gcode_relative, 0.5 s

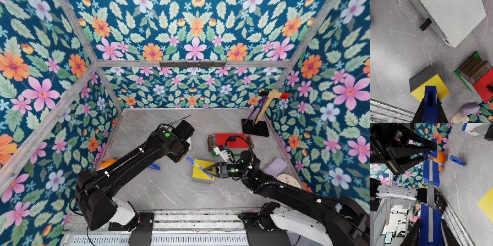R 180 -36 186, 7 98 -17, 29 -18 -94, 26. L 265 78 191, 28 -17 -94, 72 -62 33, 13. Camera -44 63 804, 63 0 -77, 0 -100 0

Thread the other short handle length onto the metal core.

T1 G91 G1 X0.0 Y0.0 Z0.0 A0.0 B0.0 C0.0 S0.0
T2 G91 G1 X-7.3 Y-9.6 Z-0.4 A-1.4 B1.2 C-0.8 S9.3
